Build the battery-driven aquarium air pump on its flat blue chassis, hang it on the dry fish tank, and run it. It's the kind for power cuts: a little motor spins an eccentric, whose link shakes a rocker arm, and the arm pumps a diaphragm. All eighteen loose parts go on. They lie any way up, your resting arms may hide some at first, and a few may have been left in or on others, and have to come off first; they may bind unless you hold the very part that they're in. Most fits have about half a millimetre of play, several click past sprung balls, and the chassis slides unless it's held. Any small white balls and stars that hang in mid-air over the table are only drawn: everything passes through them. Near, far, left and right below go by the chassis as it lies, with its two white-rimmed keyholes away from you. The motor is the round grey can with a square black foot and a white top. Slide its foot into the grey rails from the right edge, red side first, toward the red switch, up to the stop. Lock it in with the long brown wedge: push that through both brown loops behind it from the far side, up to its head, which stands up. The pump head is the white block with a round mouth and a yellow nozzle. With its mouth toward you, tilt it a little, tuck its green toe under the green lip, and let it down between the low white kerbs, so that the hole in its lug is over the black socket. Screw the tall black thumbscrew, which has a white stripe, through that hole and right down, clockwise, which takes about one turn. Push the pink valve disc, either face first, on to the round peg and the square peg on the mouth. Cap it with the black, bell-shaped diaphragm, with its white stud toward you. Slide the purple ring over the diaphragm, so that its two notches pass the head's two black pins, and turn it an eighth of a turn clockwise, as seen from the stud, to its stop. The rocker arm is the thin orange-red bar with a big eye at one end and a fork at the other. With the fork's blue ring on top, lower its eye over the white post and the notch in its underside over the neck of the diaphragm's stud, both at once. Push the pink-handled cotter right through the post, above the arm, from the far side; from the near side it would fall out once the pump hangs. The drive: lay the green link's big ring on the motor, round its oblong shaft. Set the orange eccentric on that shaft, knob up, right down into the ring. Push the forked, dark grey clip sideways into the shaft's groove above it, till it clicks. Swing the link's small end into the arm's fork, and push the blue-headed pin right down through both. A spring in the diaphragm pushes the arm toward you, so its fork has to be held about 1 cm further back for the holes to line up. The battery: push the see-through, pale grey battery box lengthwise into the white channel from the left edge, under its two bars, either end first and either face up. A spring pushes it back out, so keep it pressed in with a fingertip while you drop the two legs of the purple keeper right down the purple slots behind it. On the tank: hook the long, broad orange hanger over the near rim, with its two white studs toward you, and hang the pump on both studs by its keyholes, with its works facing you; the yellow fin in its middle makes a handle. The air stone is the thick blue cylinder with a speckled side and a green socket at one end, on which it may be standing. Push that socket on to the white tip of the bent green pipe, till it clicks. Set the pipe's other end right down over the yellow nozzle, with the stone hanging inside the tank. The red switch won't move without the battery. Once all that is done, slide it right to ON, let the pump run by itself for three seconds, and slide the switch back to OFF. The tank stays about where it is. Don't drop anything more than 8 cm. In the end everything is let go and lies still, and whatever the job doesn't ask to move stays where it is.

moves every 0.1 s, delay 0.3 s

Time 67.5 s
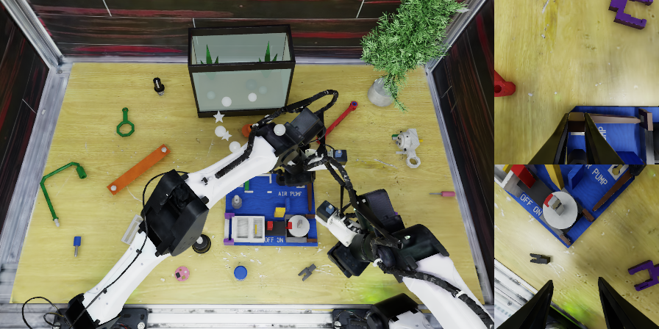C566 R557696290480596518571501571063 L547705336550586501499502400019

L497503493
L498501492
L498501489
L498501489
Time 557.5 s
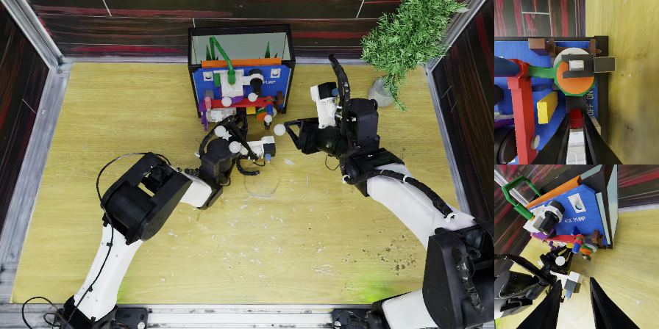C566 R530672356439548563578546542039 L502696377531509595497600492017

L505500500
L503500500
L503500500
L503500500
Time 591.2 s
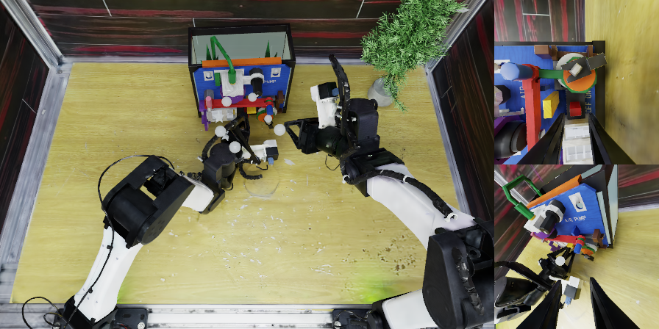C566 R530672356439548563578546542039 L504696374530509595497600491032

hold
hold
hold
hold
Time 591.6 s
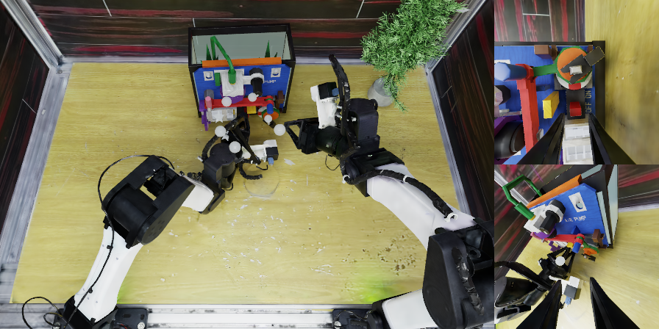C566 R530672356439548563578546542039 L504696374530509595497600491032

hold
hold
hold
hold
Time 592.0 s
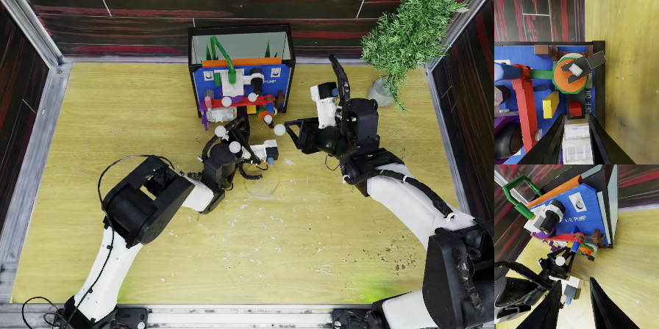C566 R530672356439548563578546542039 L504696374530509595497600491032

hold
hold
hold
hold
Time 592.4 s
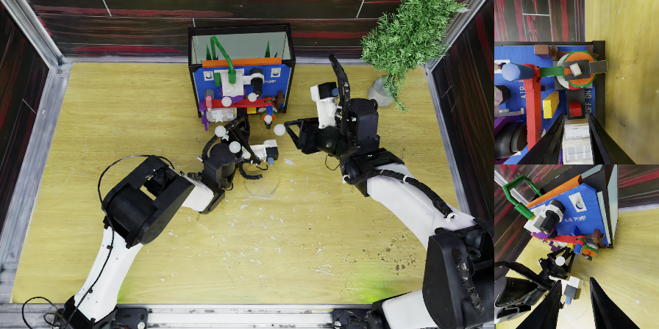C566 R530672356439548563578546542039 L504696374530509595497600491032

hold
hold
hold
hold
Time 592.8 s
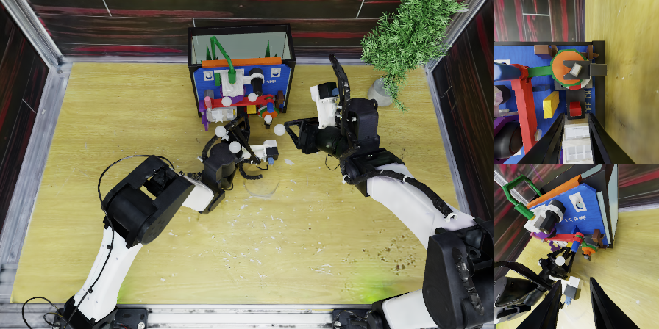C566 R530672356439548563578546542039 L504696374530509595497600491032

hold
hold
hold
hold
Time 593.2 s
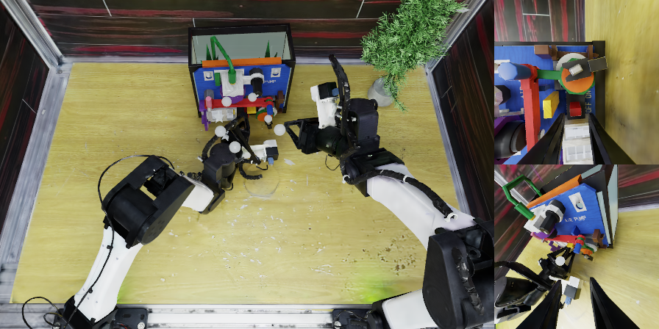C566 R530672356439548563578546542039 L504696374530509595497600491032

hold
hold
hold
hold
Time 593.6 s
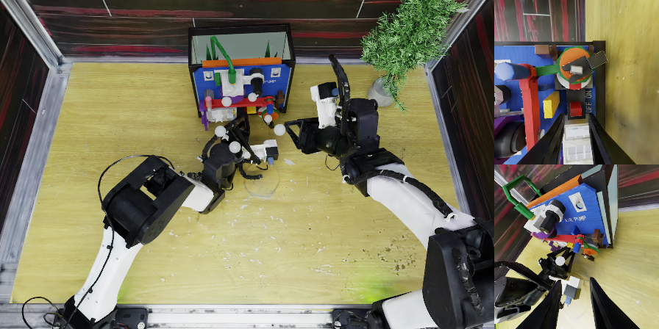C566 R530672356439548563578546542039 L504696374530509595497600492032

hold
hold
hold
hold
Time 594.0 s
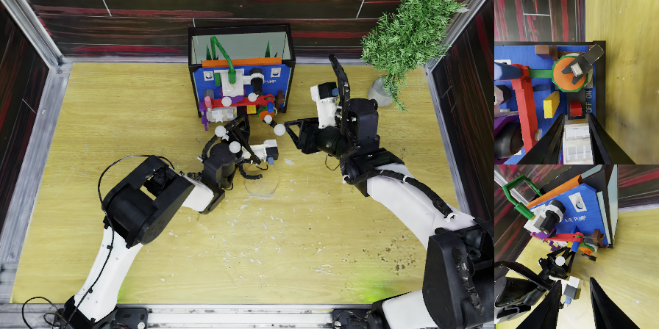C566 R530672356439548563578546542039 L504695374530509595497600492032

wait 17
L501500502
L502500505500501500500
L503500507
L505500508
L507501510
L506504510
L505507508
L503506507
L502506506
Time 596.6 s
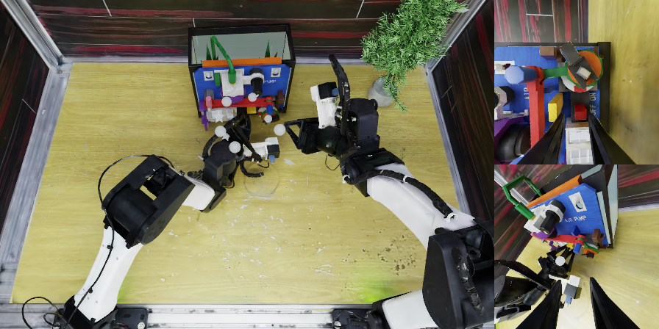C566 R530672356439548563578546542039 L504694375530507595498600493032

L502506505
L502506505
L502506505
L501505504
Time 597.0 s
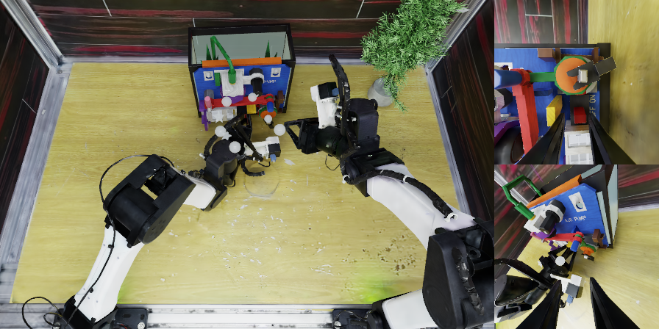C566 R530672356439548563578546542039 L505694376530508595498600493032

L500504502
L500504501
L500503500
L500503500
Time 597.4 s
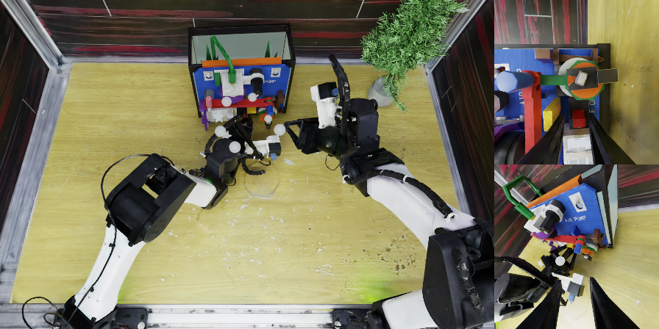C566 R530672356439548563578546542039 L506695377531508595498600493032

hold
hold
hold
hold
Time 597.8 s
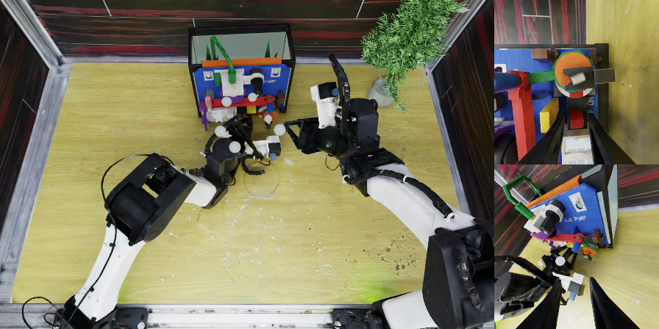C566 R530672356439548563578546542039 L506696377531509595497600492032

hold
L500500500500500500481
L500500499500500500481
L500500500500500500489
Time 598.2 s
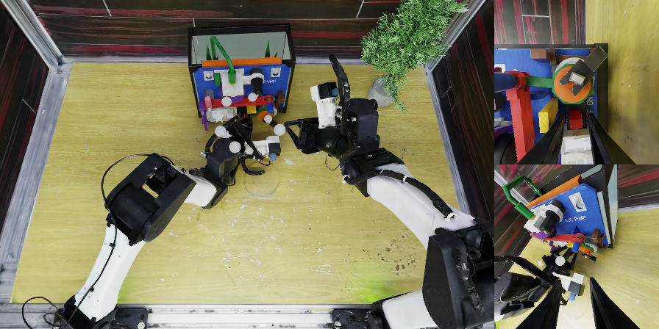C566 R530672356439548563578546542039 L506696377531509595497600492032

hold
L496500499
L493500499
L493500499500500500507
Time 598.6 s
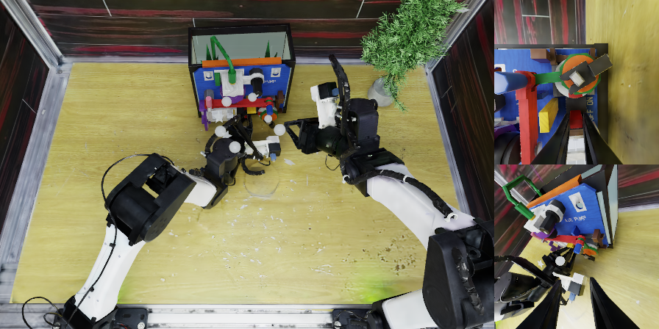C566 R530672356439548563578546542039 L506696377531509595497600492017

L491500499
L488500498
L488500498
L486501499499498501500
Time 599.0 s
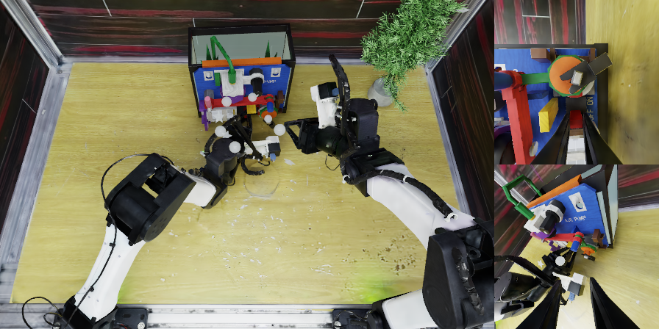C566 R530672356439548563578546542039 L505696377532509594498600492017

L486501501499497501500
L487501501498497501500
L488501500498497501500
L488501500498497501500
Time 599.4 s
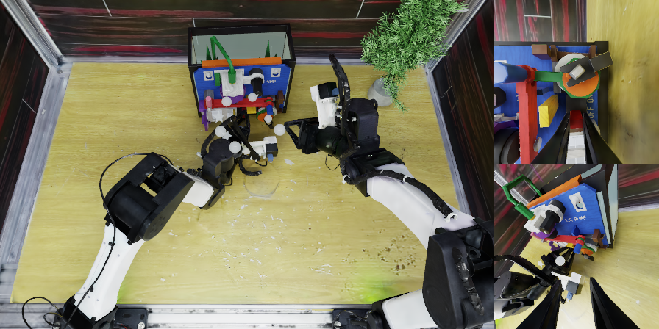C566 R530672356439548563578546542039 L504696377533508594498600493017

L488501500498497501500
L489501500498497501500
L489501500498497501500
L490501501498497501500
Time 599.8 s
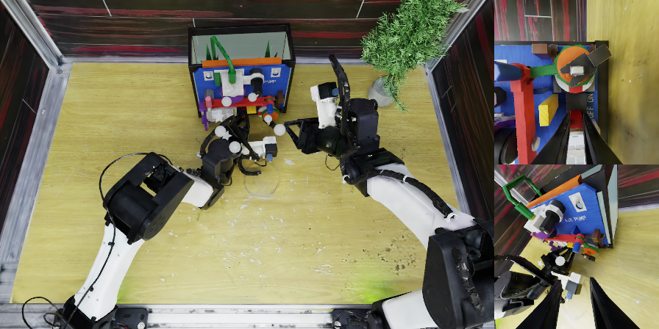C566 R530672356439548563578546542039 L504696377533507594498600493017

L493501501498497501500
L495501501
L495501501
L496502501
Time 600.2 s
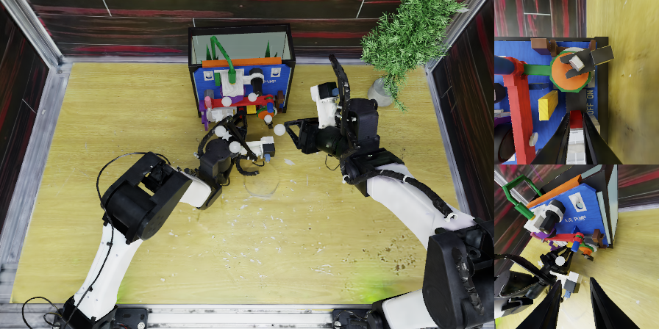C566 R530672356439548563578546542039 L502696377532508594498600492017

L496502501
L496502501
L496501501
L500501500500499500500
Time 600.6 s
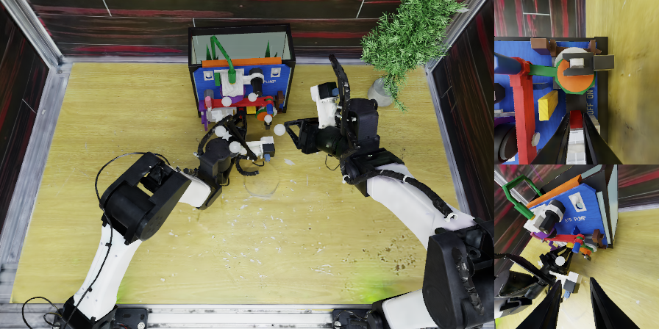C566 R530672356439548563578546542039 L502696377532509594498600492017

L503500499501501500500
L503500499501501500516
L503500499501501500516
L506498498502502499510
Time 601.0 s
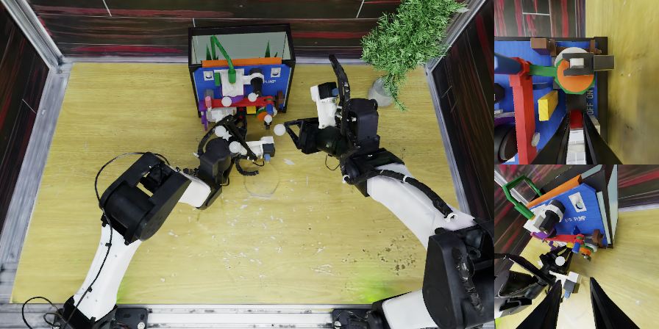C566 R530672356439548563578546542039 L502696377532509594498600491017

L510493498504504498500
L510493498504504498500
L510493498504504498500
L510493498504504498500
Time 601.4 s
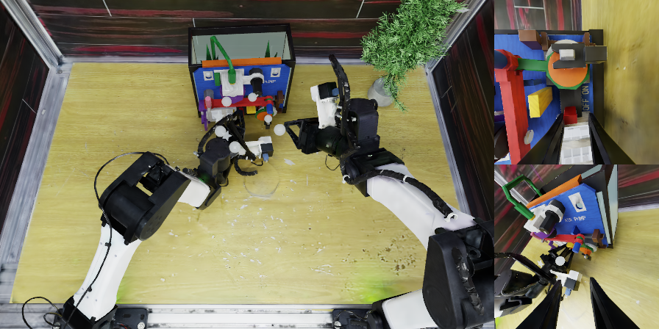C566 R530672356439548563578546542039 L500697377529512595496599489031

L509493498504504498500
L507494492503504498500
L504496485502503498500
L500499481
L500497479
L499491476501502499514
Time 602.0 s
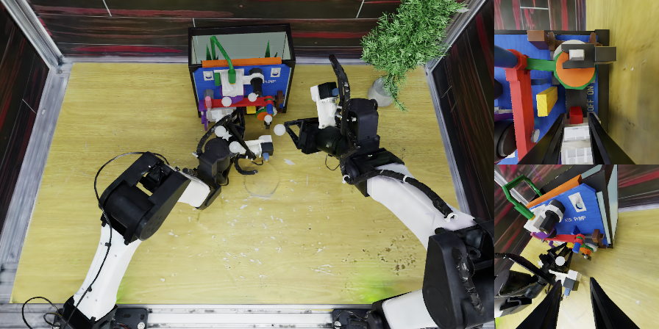C566 R530672356439548563578546542039 L500696377530509595497600492031

L497488471501502499514
L495472468503502497507
L494459468504501496500
L494451469505501495500
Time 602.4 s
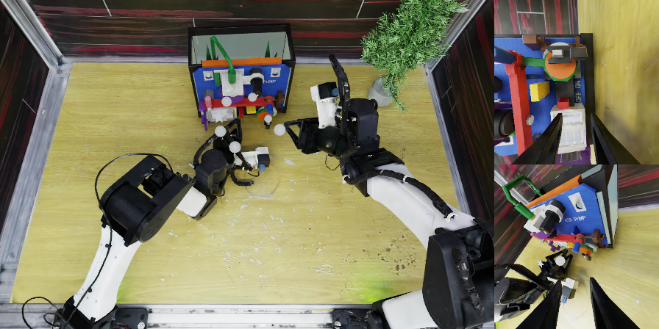C566 R530672356439548563578546542039 L498701370531512594495599489041

L494450470505500495500
L495460475504500496500
L496471480502500498500
L498483489
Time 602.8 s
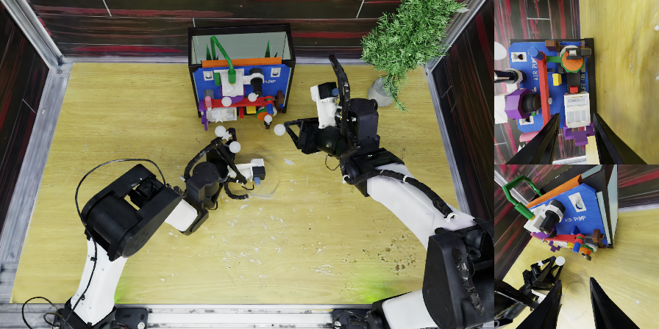C566 R530672356439548563578546542039 L495693359532511594495599489045

L499490494
L500495496
L501497496
L501497496
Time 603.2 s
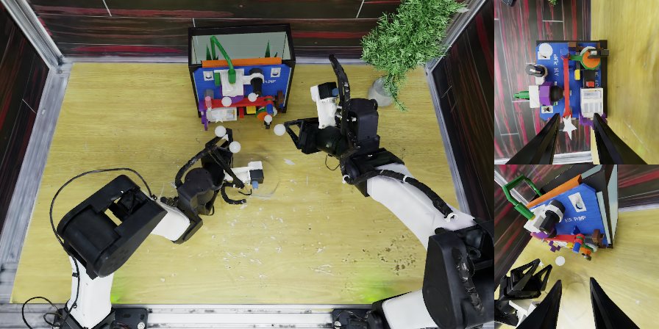C566 R530672356439548563578546542039 L494685354532508595498600493045

L501496496
L501496497
L501497498
hold
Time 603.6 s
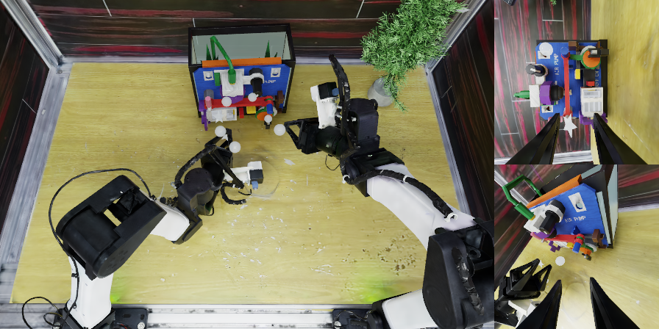C566 R530672356439548563578546542039 L494685354532508595498600493045

L501502499
hold
hold
hold
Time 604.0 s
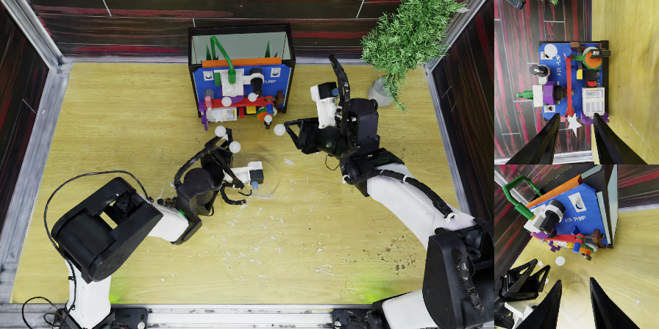C566 R530672356439548563578546542039 L494683353532508594497600492045

hold
hold
hold
hold
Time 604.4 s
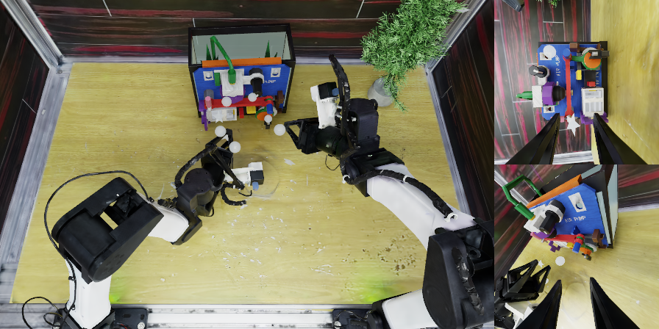C566 R530672356439548563578546542039 L494684353532508594497600492045

hold
hold
hold
hold
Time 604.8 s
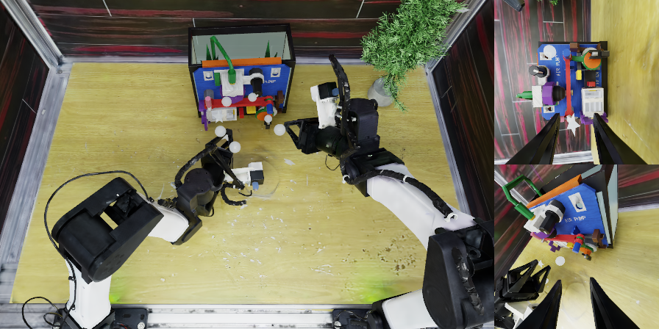C566 R530672356439548563578546542039 L494684353532508594497600492045

hold
hold
hold
